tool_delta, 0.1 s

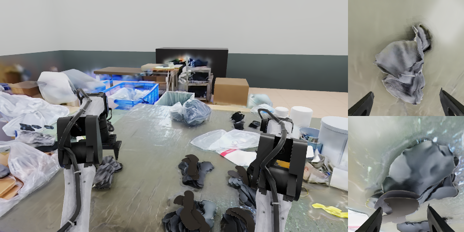R 304 506 619, -16 98 16, -71 0 -71, 59. L -280 459 704, -1 100 7, 100 0 3, 91. Camera 560, 0 37 93, 100 0 0

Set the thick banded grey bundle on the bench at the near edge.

R501500503500500501501 L500497504501498500501
